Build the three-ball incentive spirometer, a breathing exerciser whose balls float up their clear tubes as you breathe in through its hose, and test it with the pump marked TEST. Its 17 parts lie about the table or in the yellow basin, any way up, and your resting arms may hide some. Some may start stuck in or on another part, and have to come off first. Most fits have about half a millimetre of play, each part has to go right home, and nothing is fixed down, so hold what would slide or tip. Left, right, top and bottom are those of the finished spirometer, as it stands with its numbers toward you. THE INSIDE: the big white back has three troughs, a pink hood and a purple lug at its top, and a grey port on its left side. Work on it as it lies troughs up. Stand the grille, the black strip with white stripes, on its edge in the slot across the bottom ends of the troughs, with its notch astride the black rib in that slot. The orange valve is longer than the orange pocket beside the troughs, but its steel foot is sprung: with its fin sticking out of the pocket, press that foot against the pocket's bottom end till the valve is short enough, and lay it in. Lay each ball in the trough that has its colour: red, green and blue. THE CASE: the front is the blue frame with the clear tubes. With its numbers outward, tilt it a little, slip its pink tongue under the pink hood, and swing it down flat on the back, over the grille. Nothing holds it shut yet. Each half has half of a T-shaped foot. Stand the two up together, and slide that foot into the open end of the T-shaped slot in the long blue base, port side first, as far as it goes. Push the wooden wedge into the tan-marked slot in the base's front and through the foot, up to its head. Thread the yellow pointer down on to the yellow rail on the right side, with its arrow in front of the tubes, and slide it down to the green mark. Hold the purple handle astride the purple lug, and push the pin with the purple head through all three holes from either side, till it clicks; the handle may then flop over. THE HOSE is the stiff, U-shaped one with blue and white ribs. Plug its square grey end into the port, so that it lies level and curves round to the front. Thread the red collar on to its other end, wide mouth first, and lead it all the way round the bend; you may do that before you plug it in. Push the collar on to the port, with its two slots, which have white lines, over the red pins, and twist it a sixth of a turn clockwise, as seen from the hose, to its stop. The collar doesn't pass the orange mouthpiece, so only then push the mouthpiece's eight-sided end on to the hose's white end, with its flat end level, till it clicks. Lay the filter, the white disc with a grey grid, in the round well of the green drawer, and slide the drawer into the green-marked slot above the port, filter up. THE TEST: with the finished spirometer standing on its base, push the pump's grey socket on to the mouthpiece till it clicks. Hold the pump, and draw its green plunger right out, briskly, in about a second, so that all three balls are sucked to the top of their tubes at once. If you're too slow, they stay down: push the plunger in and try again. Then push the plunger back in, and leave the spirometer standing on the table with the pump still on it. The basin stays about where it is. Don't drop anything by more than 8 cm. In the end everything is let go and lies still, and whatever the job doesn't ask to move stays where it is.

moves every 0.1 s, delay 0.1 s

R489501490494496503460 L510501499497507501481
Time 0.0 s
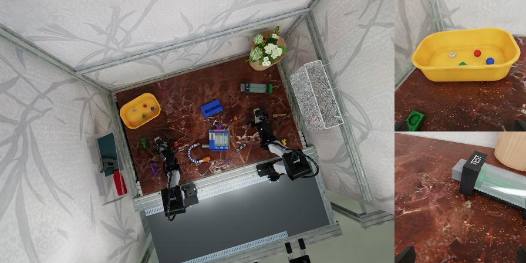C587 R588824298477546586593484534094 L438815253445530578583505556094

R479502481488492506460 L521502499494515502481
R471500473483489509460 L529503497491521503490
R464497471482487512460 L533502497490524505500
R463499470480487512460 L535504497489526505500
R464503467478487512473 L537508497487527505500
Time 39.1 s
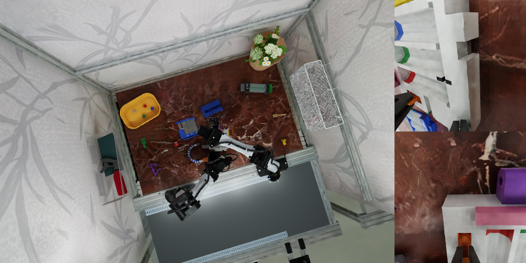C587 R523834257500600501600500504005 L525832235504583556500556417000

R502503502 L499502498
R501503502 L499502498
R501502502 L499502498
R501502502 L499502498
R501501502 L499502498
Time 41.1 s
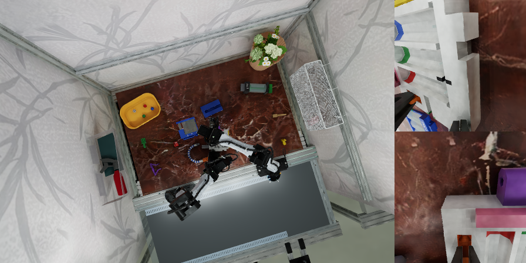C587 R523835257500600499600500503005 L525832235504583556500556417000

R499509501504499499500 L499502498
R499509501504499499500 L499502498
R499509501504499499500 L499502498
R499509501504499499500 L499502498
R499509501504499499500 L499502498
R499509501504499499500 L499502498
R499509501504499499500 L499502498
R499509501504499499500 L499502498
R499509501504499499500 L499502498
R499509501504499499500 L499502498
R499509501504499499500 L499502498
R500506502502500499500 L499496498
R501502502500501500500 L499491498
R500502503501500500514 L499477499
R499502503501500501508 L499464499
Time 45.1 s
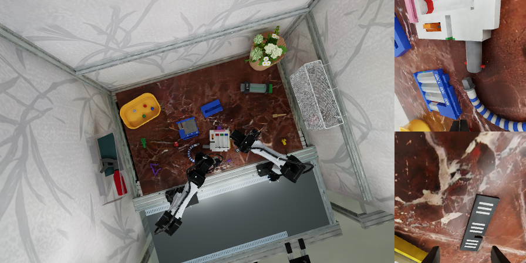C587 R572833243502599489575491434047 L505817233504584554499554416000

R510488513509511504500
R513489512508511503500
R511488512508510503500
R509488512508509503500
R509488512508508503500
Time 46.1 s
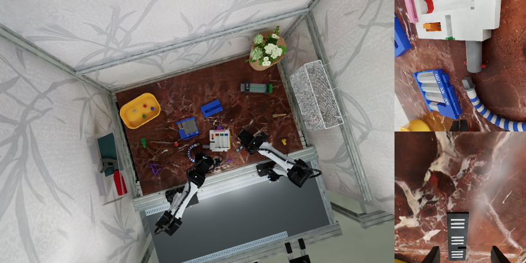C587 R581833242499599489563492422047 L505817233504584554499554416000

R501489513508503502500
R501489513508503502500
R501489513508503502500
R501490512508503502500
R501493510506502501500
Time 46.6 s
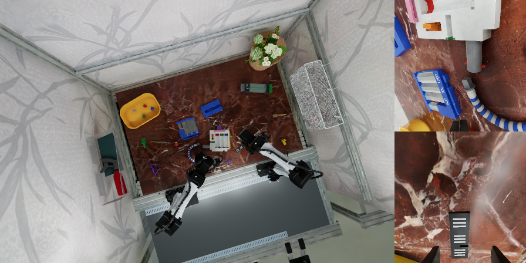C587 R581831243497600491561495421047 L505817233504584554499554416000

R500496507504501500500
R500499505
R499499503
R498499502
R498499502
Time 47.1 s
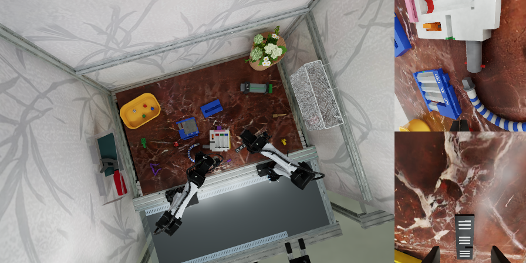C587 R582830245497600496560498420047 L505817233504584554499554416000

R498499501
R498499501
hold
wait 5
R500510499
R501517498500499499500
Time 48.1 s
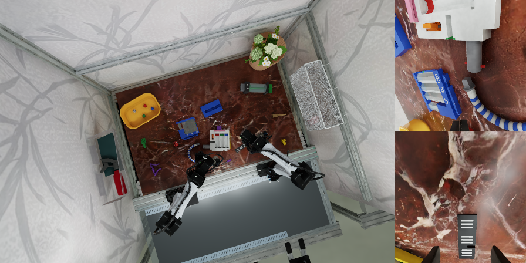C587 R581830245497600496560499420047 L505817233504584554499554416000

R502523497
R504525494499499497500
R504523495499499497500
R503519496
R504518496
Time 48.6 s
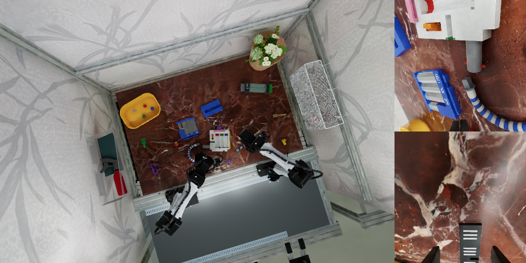C587 R581835246496600497560500420047 L505817233504584554499554416000

R505517495
R505517495
R505516495499500497500
R505516495499500497500
R506513494499500497500
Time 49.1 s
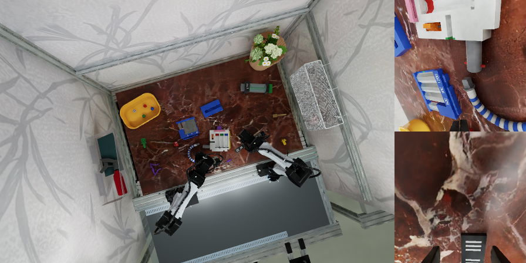C587 R580839246496600498559501420047 L505817233504584554499554416000

R506511494499499497500
R506509494499499497500
R506508493498499497500
R507508493498499496500
R507508492498499496500
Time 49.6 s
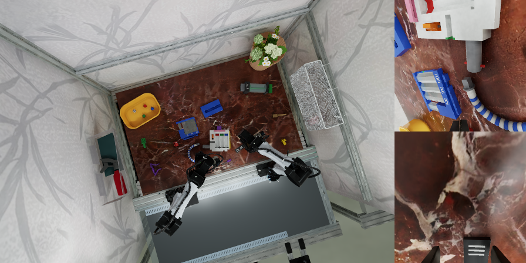C587 R580840247495600499559502419047 L505817233504584554499554416000

R506507493498499497500
R504504495
R502501498
R500500500
hold
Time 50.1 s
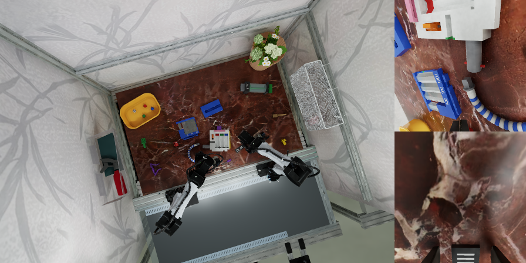C587 R582842245498600497560498420047 L505817233504584554499554416000

hold
R500500500500500500474
R500500500500500500474
R500500500500500500485
hold
hold
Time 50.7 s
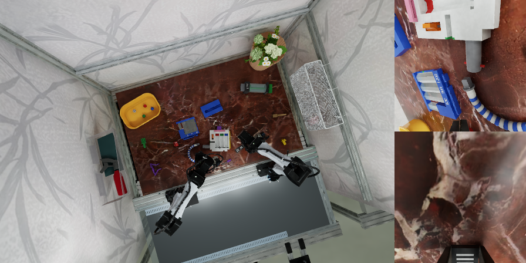C587 R582842245498600497560498420025 L505817233504584554499554416000

hold
R500500500500500500506
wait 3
R500487500 L501492511496497494526
R500475500 L503483521492494488526
R495463505503499501500 L506477531489492482518
R489455510507498503500 L513473533489493479500
R482460518512495505500 L514479528488494478500
R478469523515493505500 L515484524486495478500
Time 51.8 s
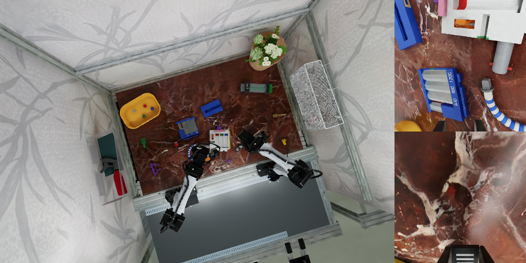C587 R579833247496600501561503421025 L503811243511587548517546413025

R482480520513495504500 L513490515489497483500
R477480525516493506500 L513489516489497483500
R471478531519492508500 L513488517488496482500
R472479529517493508500 L512488517490496484500
R467476533520493510500 L512488519490496483500
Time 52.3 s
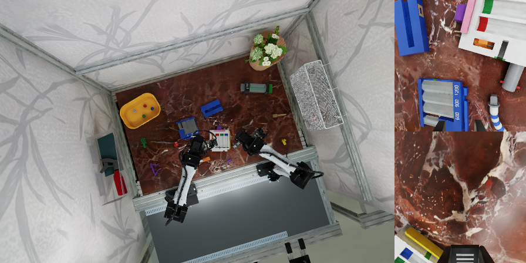C587 R573827253493599515567516427025 L505807252525589538533529410025

R465475535521492510500 L513488518489496482500
R469477531518493509500 L511490517491496484500
R466474534520492509500 L511489520490495483500
R464473536522491510500 L512489519489495482500
R468476531519492509500 L511490518490496484500
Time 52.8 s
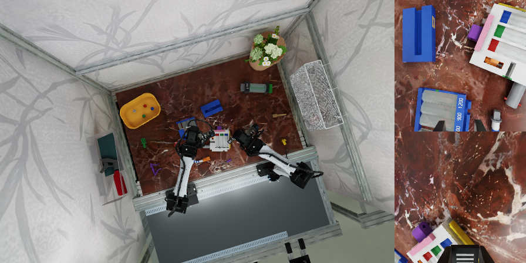C587 R564822262483593532570534437025 L506804260538587531544512411025

R465474534521492510500 L511491519490496483500
R463472536522492510500 L512491519488495481500
R467474531519493509500 L511492517490496484500
R465471534521492510500 L511492520490495483500
R462467537523492511500 L512492520489495481500
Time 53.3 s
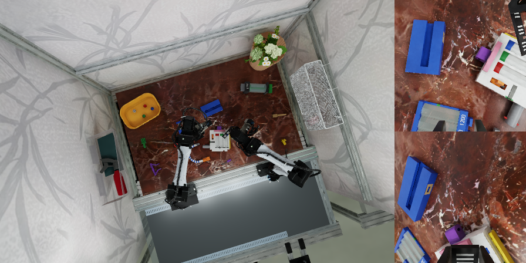C587 R555818271474585547572549451025 L507802269551582526552494415025

R466469533520493510500 L511492518491496483500
R465467535522493511500 L510493520490495482500
R463463538524492512500 L511493520488495481500
R467465534521493511500 L511493518490496483500
R467465533522493511500 L510496518490496483500
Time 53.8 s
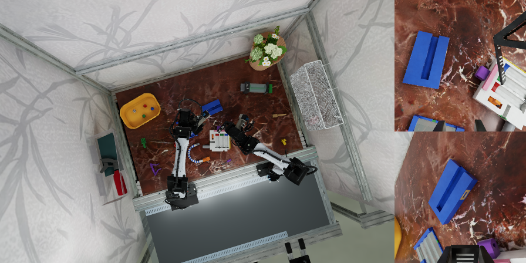C587 R545814280463573558572562469025 L509801277563574523557476421025

R468463532522493511500 L510498515490496483500
R468462533522493512500 L510496518491496483500
R476465527517495510500 L508497514493498487500
R479465526516496510500 L507496508496499491500
R479464524515496510500 L507496503498501494500
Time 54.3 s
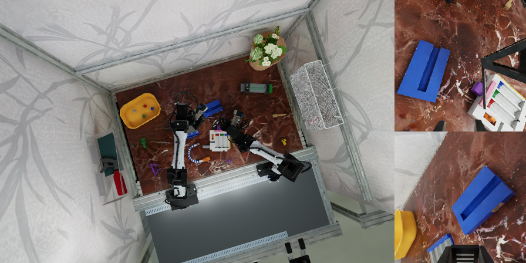C587 R537810286455561566571569485025 L510801283572566520557460429025

R479466523514496510500 L506496501499501495500
R481469521513496510500 L506497502499502496500
R483470518512496509500 L505497502500502496500
R483470517511496509500 L504498502500502497500
R484470516511496509500 L503501500
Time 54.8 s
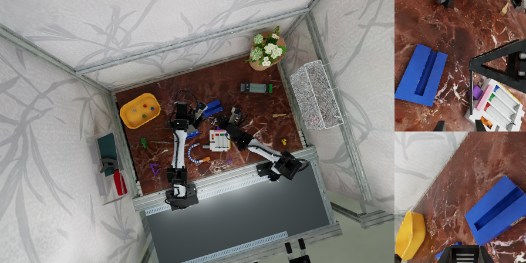C587 R533807290451553569569572493025 L512800283575564520556457429025

R484470517511496509500 L502502500
R486471516510497509500
R488472514509497508500
R489473511508497507500
R491474510507498507500
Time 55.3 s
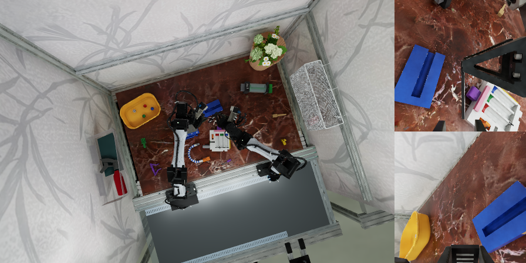C587 R530806292448548571567574498025 L512800283576563519554455429025

R491475510506498507500
R492476510506498507500
R492476510506498507500
R493479508505499506500
R495487505503499504500
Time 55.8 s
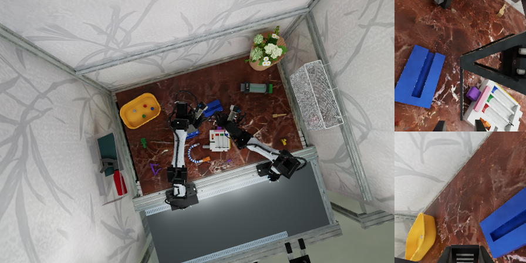C587 R529802294446544572565576502025 L512800283576563519554455429025

R497494502
hold
hold
R501502500
R501502500
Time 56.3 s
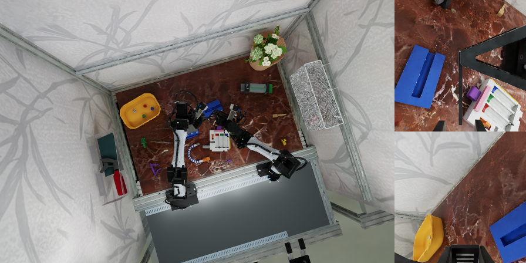C587 R528799295444541572562578504025 L512800283576563519554456429025

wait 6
L506505502
L512509503
L514512505500500501500
L516514504
L513515503
L507513503
L505512503
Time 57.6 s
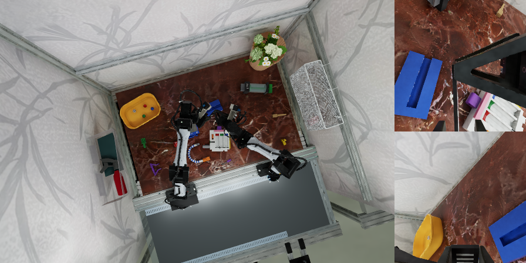C587 R528799295444541572562578504025 L517802285576562518553457427025

L505513503
L507514502
L508515501
L507514501
L504512501
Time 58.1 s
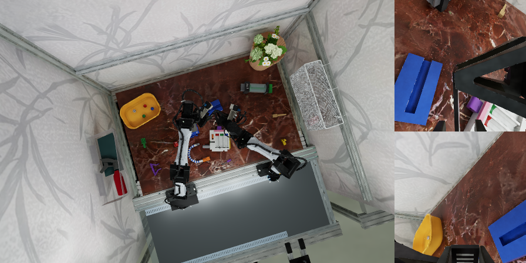C587 R528799295444541572562578504025 L519804285576563519553457427025

L502510501
L501509500
L501509500
L501509499
L501509499
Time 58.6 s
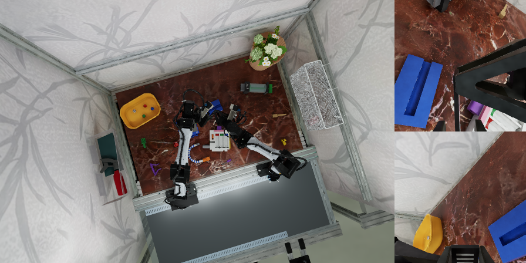C587 R528799295444541572562578504025 L520805286576562519554457427025

L501508499
L500504500
hold
hold
hold
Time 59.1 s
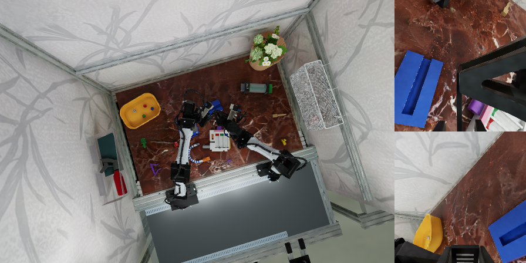C587 R528799295444541572562578504025 L520807286575563519555456429025

L500500500501500500480
L500500500501500500480
L500499500501500500491
L500497500
L500497500
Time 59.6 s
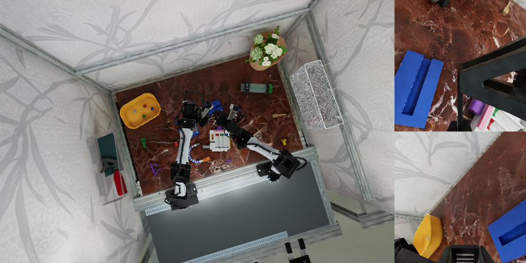C587 R528800295444542572563578503025 L520808286575563519555456428004

L500497500
L499497500
L499497500
L499497500
L500497500
L500498500
L500498500
L499497500
L499497500
L499497500
L500497500
L500497500
L499497500
L499498500
R499499500501500500514 L500498500
R499499500501500500510 L500498500
R500499500501500500505 L500498499
L500498499
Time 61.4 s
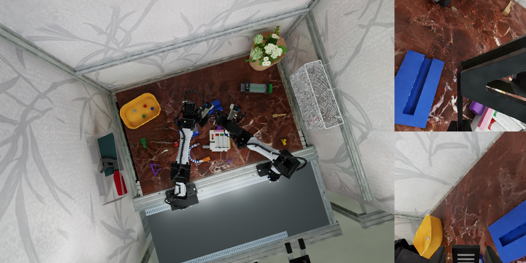C587 R528799295444541572562578504036 L520808286575564519555457428004

L501498499
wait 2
R500502499
hold
R504498491
R508495484
R512493480
R510489483
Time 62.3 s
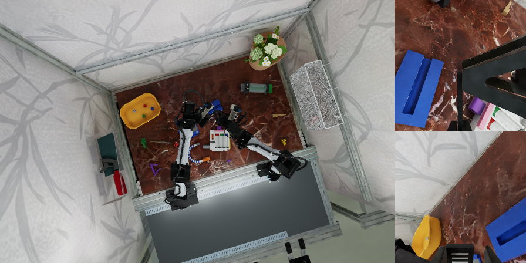C587 R530800294445541573563578503035 L520807285575564519555457428004

R508490485
R508494487
R509498486
R509497486
R508496487
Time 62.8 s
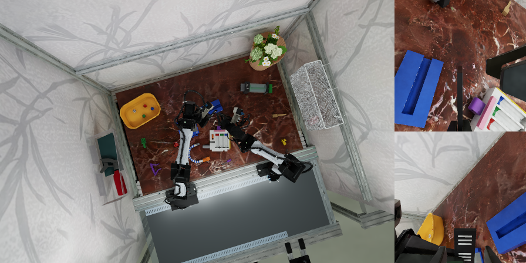C587 R532796290445540573562578504035 L520807285575564519555457428004

R508496487
R507497487
R506498489
R505500491
R504501493
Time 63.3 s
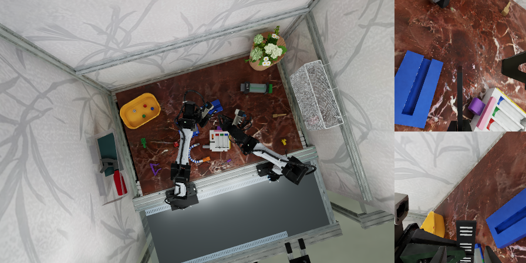C587 R534794287445539574562578505035 L520807285575563519555457428004

R503502493
R502501494
R502500494
R502500495
R502500497
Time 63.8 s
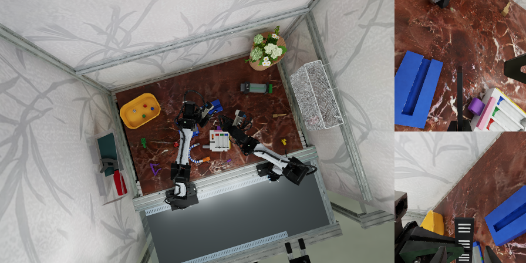C587 R535795286445540573563578504035 L520807285575563519555457428004

hold
hold
hold
hold
hold
